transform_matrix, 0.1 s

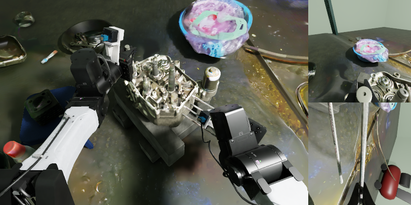R 268 -200 228, 69 -41 -60, 47 -37 80, 7. L 472 123 331, 90 -43 -7, -44 -90 -5, 12. Camera -15 -7 738, 58 10 -81, 6 -99 -8
right matrix: 0.552 0.474 0.686 0.268 0.832 -0.369 -0.415 -0.200 0.056 0.800 -0.598 0.228; gripper: 0.007
left matrix: 0.044 -0.436 0.899 0.472 -0.072 -0.899 -0.432 0.123 0.996 -0.046 -0.071 0.331; gripper: 0.012

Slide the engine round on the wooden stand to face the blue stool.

right matrix: 0.544 0.500 0.674 0.263 0.837 -0.384 -0.391 -0.194 0.063 0.776 -0.627 0.223; gripper: 0.000
left matrix: 0.026 -0.445 0.895 0.475 -0.072 -0.894 -0.442 0.117 0.997 -0.053 -0.055 0.335; gripper: 0.000
